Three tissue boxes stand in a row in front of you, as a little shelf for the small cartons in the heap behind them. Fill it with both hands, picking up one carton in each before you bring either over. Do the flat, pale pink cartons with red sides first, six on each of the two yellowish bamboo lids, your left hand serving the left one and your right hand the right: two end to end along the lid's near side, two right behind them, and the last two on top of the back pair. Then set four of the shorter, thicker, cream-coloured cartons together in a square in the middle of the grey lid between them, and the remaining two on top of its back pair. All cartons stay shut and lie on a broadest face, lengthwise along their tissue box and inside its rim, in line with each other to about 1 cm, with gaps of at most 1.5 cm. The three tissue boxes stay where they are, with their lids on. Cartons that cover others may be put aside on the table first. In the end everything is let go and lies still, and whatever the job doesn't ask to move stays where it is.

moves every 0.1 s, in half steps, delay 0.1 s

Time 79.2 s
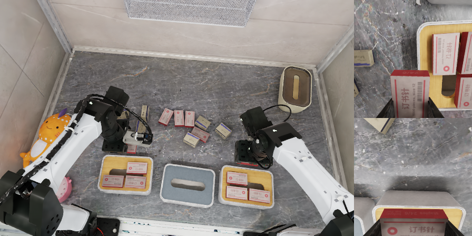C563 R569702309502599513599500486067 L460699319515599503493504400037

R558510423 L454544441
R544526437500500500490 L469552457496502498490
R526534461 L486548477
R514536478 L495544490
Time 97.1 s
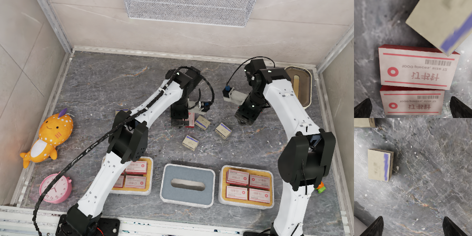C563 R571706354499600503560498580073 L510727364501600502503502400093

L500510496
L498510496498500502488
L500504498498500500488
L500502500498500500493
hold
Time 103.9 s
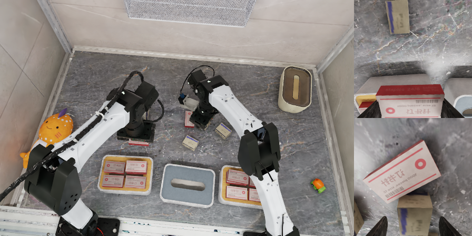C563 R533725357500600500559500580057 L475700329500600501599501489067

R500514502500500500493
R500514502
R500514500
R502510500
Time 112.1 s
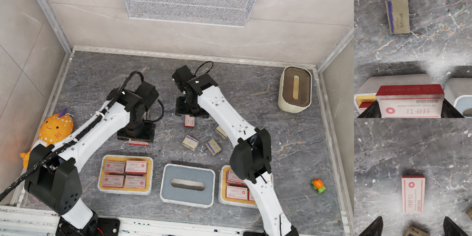C563 R521715361500599517600502492074 L475701329499600501599501489068

R498486502
R498486502
R498486502
R498488500
R498488500
R498492500
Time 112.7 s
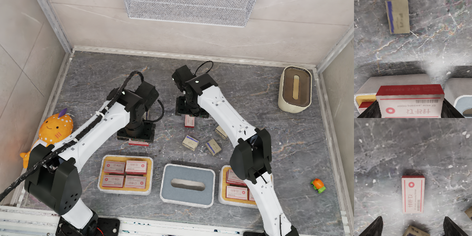C563 R521714361499598518600502492074 L475701329499600501599501489068

hold
R500506500
R500508500
R500508500
R500508500
R500508500
R500506500
R500506500
R500506500
R498514502498500498491
R496522504496500498491
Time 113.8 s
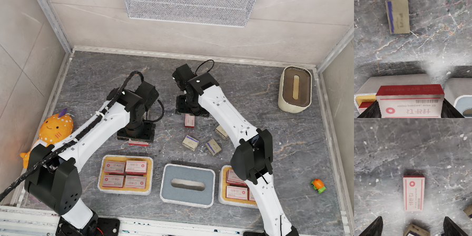C563 R521713361499598519600503492071 L475701329499600501599501489068

R497542506494500497494
R496564504491500495500
R500580502487500493500
R500582502489500493500
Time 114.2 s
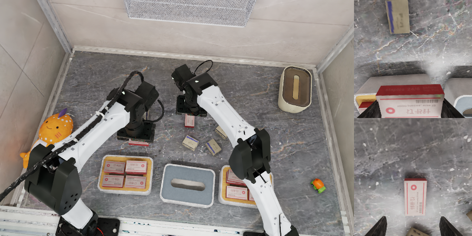C563 R520717362500599517600502492065 L475701329499600501599501489068

R502572502492500497500
R502556502
R504544502
R502530504
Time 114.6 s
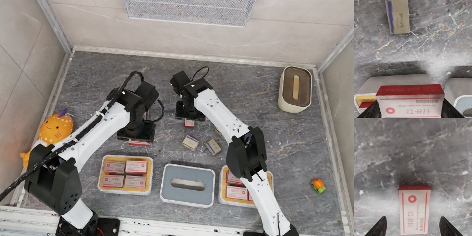C563 R521726361502599513600499492065 L475701329499600501599501489068

R501516508
R501510506
R502510504
R504510502
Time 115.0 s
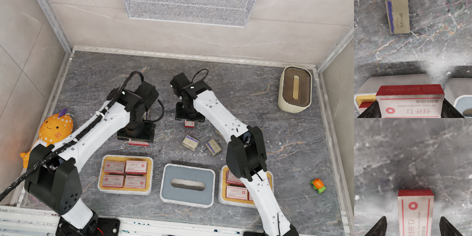C563 R520727362501599515600500492065 L475701329499600501599501489068

R504510500
R504510500
R504510500498500498486
R504510498498498498486
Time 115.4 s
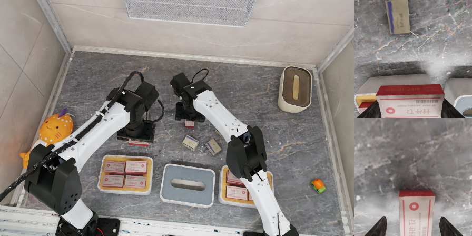C563 R520727362501599515600500492058 L475701329499600501599501489068

R504508498498498498493
R504508498
R502506498
R502506500
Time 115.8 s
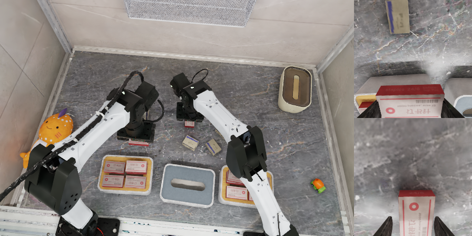C563 R520728362501599514600500493051 L475701329499600501599501489068

R502506500498500498470
R502506500498500498470
R500504500498500500484
R502504500498500500485
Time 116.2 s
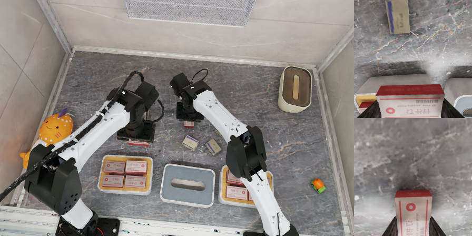C563 R520728362501599514600500493037 L475701329499600501599501489068

R502504500500502500484
R502486500
R502468498
R504432496502494502490
R506398495506486503490
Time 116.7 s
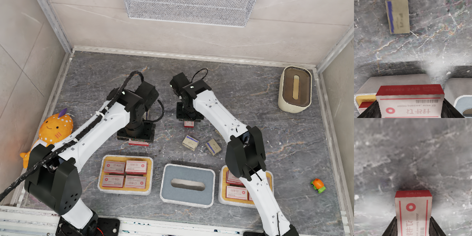C563 R520726362502599513600499494037 L475701329499600501599501489068

R526380479506456503490
R544362463508430503490
R581366425506400503490
R599376405507380507490
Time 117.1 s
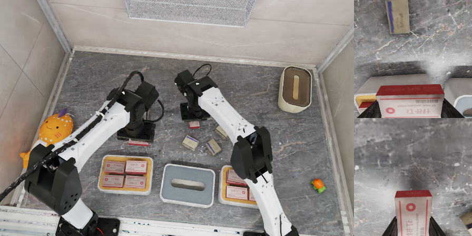C563 R528716354500600508598498520037 L475701329499600501599501489068

R609406392509364509490
R606430396513352513490
R602452397513352513490
R600458397514352515490
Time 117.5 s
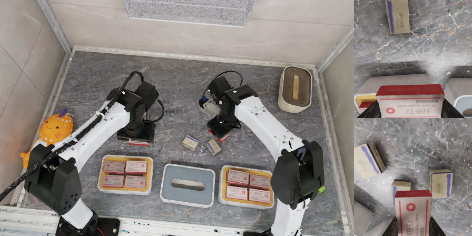C563 R550707333495600501567503574037 L475701329499600501599501489068

R585458411516374514490
R572456420513394513490
R535464448513428511490
R509472469509454507490
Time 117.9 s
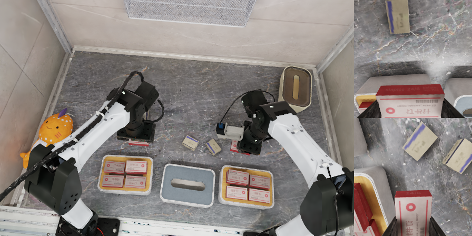C563 R565703321490599501522502598037 L475701329499600501599501489068

R494482483505474508490
R492486485503486506490
R492486485503492506490
R492486485503496506490
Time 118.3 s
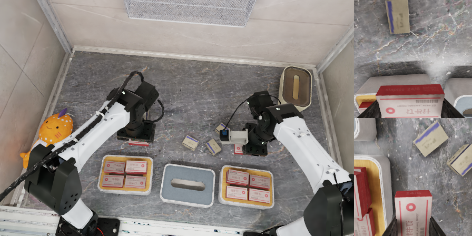C563 R565703321489599501512501599037 L475701329499600501599501489068

R495484486
R495486490
R497492494
hold
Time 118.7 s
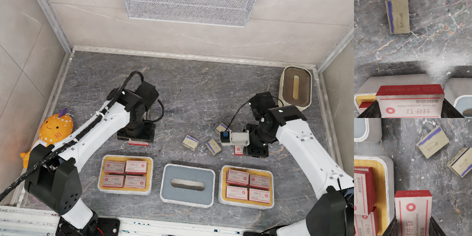C563 R564700319487599502511499599037 L475701329499600501599501489068

hold
hold
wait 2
R510498481 L485498488
R522496461 L471496477502500502490
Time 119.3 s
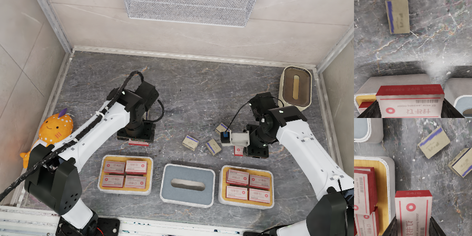C563 R564701318487599501511500599038 L475701329499600501599501489068

R539490432502504502490 L445492452
R553482414 L425482436504498500490
R557492410502506502490 L410478427506496499490
R551506414 L407484423504496500490
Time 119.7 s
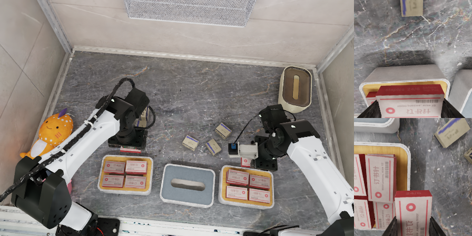C563 R571699305486599504514498599038 L465699320500600501600501491068

R537526436 L420504430
R529536455496500500490 L435520440498500502490
R518536478 L458534460
R510536495 L473540475
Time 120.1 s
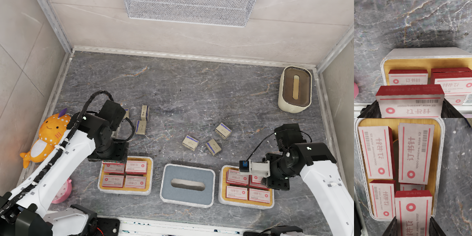C563 R576704294486599500515502599038 L453701310499600500600501494068

R505526508 L487538491
R501520514506500501490 L494534503506502497490
R502512518508500501490 L501526508508500497490
R500508516506500501490 L505520508508500497490
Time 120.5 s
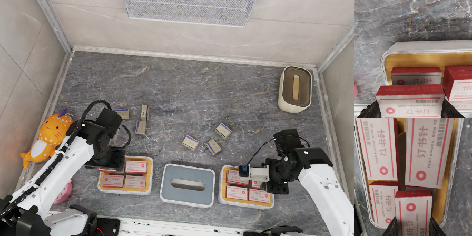C563 R577708294486599500515502599038 L452707308498600498600502493068

R499506514 L509516507506500497490
R501502512 L511514505
R501502510 L508510503
R501502508 L508510499
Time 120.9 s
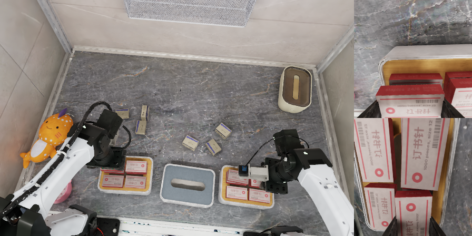C563 R576708294486599501515501599038 L452708309499600501600501493068

R501502508 L506510499
R501502506 L504510498
R502502504500500500514 L502508498
R502502502500500500509 L502508496
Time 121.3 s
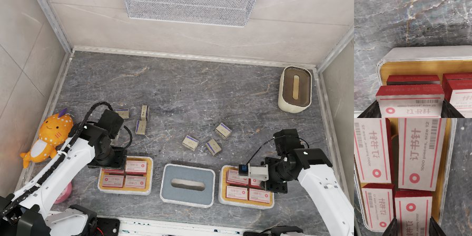C563 R576708295485599503514499599039 L453708309499600501600501493068

R502502502500500500507 L502506498
L502504500
L502502500502500500514
L500500500502500500506
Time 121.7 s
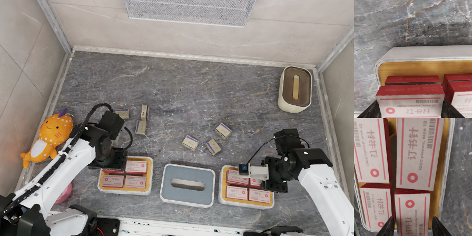C563 R577708296485599503514499599047 L453709309499600501600501494069

hold
hold
hold
hold
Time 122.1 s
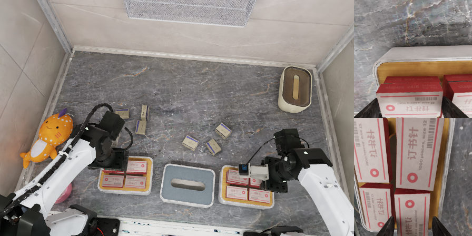C563 R577708296485599503514499599047 L453709309499600501600501493074

R502476498 L498474496500500502500
R504452498 L497452494500502504500
R490428519502514498500 L498428518502518504500
R474414543506526495500 L499416544504536502500
R439448567499550490526 L495450583502566502500
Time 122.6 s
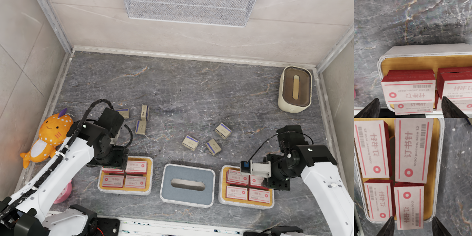C563 R575700299485599506518497598047 L454700312501600505599500488074

R414488579489570487526 L489492610495592507500
R403524593486588485514 L487526628493612509500
R405532611492600483500 L495534641498624504500
R406534622500602484500 L498532651504630500500
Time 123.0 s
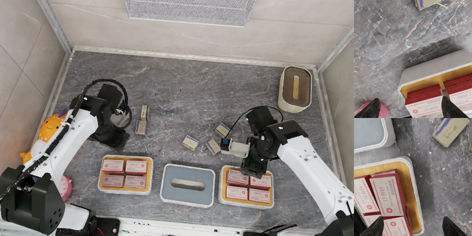C563 R559703311493600498545505589073 L453702330499600500585501447074

R401536627504600485500 L500530655506630497500
R415536608505582487500 L500534655504626500500
R429536588505568489500 L502536649502620500500
R459516553507546493500 L499532625500598500500
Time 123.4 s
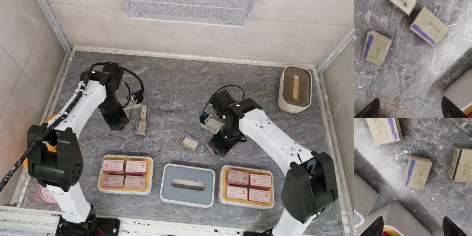C563 R544711328498600496576504565073 L453708355499600502541503409074

R481500530508528495500 L496526599498580500500
R494488515508516495500 L495516549494552501500
R495486513508508495500 L496510515492532499500
R495488513508506495500 L495506492492518499500
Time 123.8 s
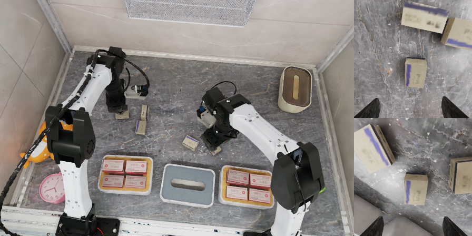C563 R542713330498600497582503557073 L453711368499600505511505401074

R497490510508504495500 L495506492492510499500
R497492508506502495500 L496506496494506499500
R498496504 L496506498494502499500
L498506500
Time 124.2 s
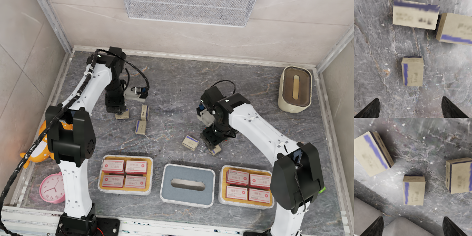C563 R542711332500600500583500555073 L453710368499600503507503400074

L500508500
L502506498
hold
hold
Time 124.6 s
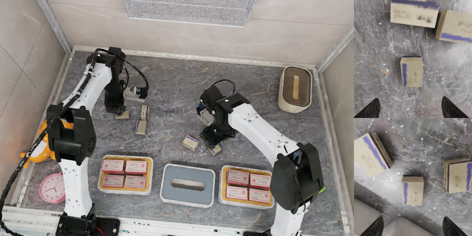C563 R542711332501600500583499555073 L452711367500600501507501400074

hold
hold
hold
hold
R498510500500500502490 L498510502504500500490
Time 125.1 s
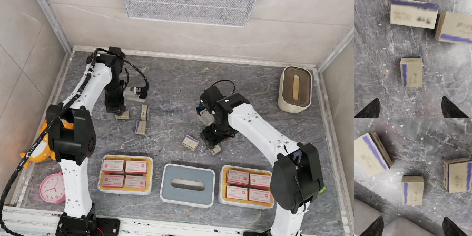C563 R542711332501600500583499555073 L453711368500600501507501400074

R498520502502500502490 L498520504506502497490
R498542500502500500495 L498540502504502498495
R500560498 L498550500502502500500
R500566498498500500500 L500552504
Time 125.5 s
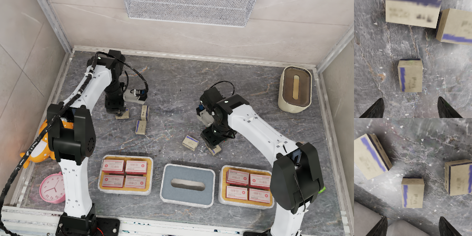C563 R542715331501600500583499555063 L452716367500600500507500400064

R500564502 L502556504
R499552506 L502552504
R499544506 L503548506
R499532508 L503534506
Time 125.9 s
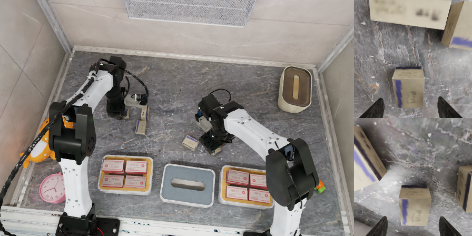C563 R542723331501600499583500556063 L452723367500600501507501400064

R499524506 L502524504
R500518502 L502518500
R502514500 L502514500
R504512498 L500514496
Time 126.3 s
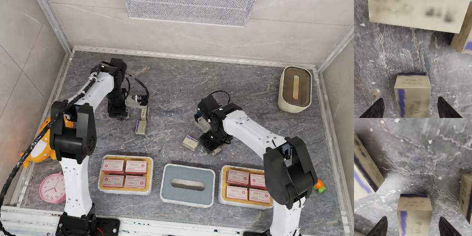C563 R541725332501600500583499556063 L452725368501600502507502400064

R504512498 L502512496
R504512496498500500486 L501512494498500500485
R504512496498500500486 L499512494498500500485
R504510496498500500492 L499512494498500500493
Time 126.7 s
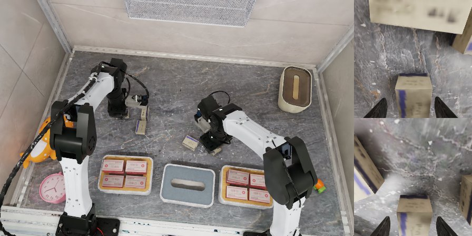C563 R542726332501600500583499556050 L452725368501600502507502400050

R504506498 L500508496
hold
hold
R500500502500500500470 L500498500500500500470
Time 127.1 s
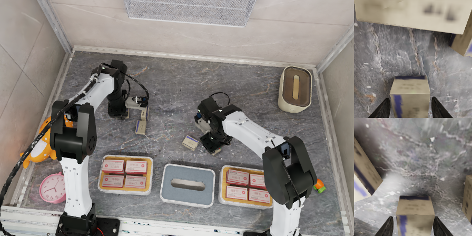C563 R542727331501600500583499556049 L452727368501600502507502400050

R500500500500500500470 L502498500500500500470
R500500500500500500485 L500500500500500500484
R500500500500500500485 L500500500500500500485
R500500500500500500485 L500500500500500500485
hold
R507482487496500496490 L499482490496500500490
R512464477489500495490 L498462482492500503490
R506418483494478497490 L503426486496502500490
